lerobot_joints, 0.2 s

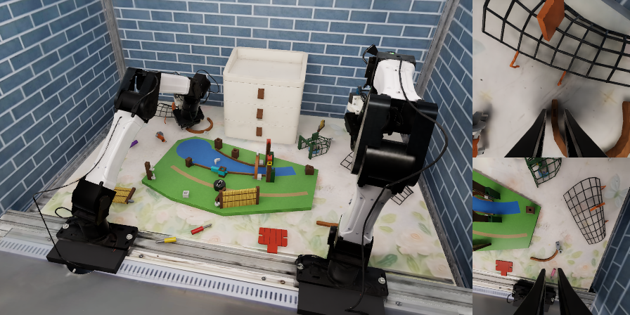R joints -8 78 76 -74 -6 -22, 268 -327 208, 24 7 -97, 25 -97 -1, 17. L joints -13 145 119 -45 -23 -49, 558 251 14, 38 32 -87, 65 -76 0, 27. Camera -467 -153 704, 77 15 -62, 20 -98 0
{"right_j1.pos": -7.8, "right_j2.pos": 77.6, "right_j3.pos": 75.8, "right_j4.pos": -74.3, "right_j5.pos": -5.6, "right_j6.pos": -22.2, "right_grip.pos": 19, "left_j1.pos": -13.0, "left_j2.pos": 145.4, "left_j3.pos": 119.2, "left_j4.pos": -45.0, "left_j5.pos": -23.1, "left_j6.pos": -49.3, "left_grip.pos": 29}

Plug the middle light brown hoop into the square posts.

{"right_j1.pos": -7.8, "right_j2.pos": 77.6, "right_j3.pos": 75.8, "right_j4.pos": -74.3, "right_j5.pos": -5.6, "right_j6.pos": -22.2, "right_grip.pos": 18, "left_j1.pos": -13.0, "left_j2.pos": 145.2, "left_j3.pos": 119.5, "left_j4.pos": -45.3, "left_j5.pos": -23.4, "left_j6.pos": -49.3, "left_grip.pos": 0}
